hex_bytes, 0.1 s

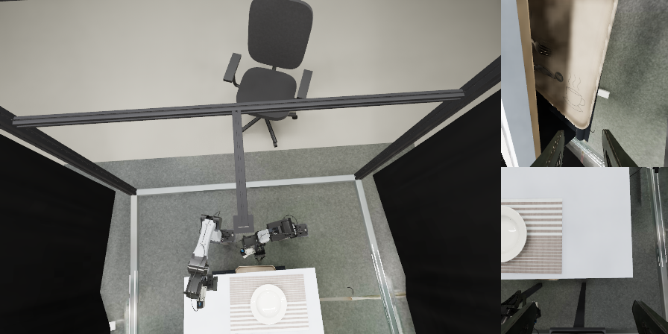R -224 1445 -144, 5 89 -45, -100 3 -6, 92. L 54 1791 -2, 3 76 -65, -18 64 75, 37. Camera 1758, 0 95 32, 100 0 0

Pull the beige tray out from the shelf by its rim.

80080080080080080000081E82E82B80A819822A6F
